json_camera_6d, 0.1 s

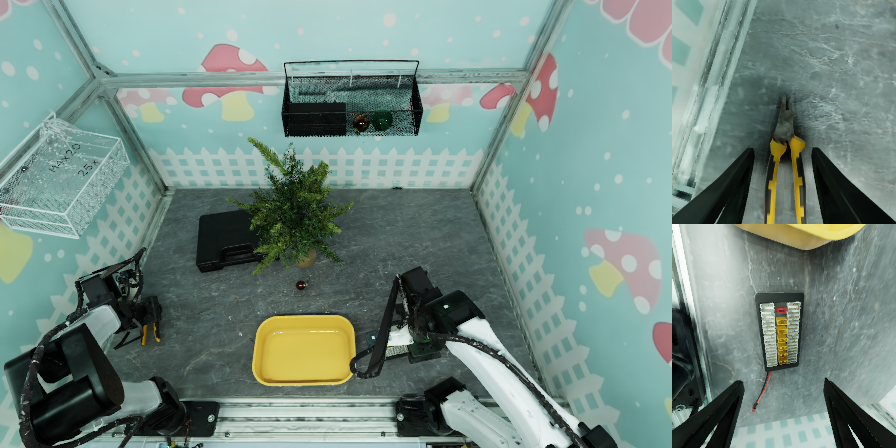R 174 257 764, -4 44 90, -20 -88 42, 77. L -515 240 892, -16 19 97, 94 -26 21, 58. Camera 873, 0 -63 -78
{"right": {"position": [0.174, 0.257, 0.764], "rotation": [-0.980, 0.158, -0.122, -0.196, -0.885, 0.423], "gripper": 0.077}, "left": {"position": [-0.515, 0.240, 0.892], "rotation": [-0.286, -0.949, 0.135, 0.945, -0.256, 0.206], "gripper": 0.058}}

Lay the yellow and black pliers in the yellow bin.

{"right": {"position": [0.174, 0.257, 0.764], "rotation": [-0.980, 0.158, -0.122, -0.195, -0.885, 0.423], "gripper": 0.079}, "left": {"position": [-0.512, 0.246, 0.896], "rotation": [-0.287, -0.947, 0.141, 0.945, -0.256, 0.205], "gripper": 0.054}}
